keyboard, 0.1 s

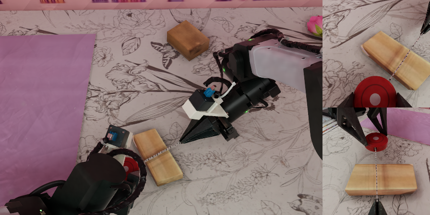R 23 649 329, -81 40 -44, -48 0 88, 2. L -97 644 260, 29 68 68, 92 -1 -39, 50. Camera 703, -4 85 53, 100 4 0

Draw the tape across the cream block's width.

R> x2 L> x41
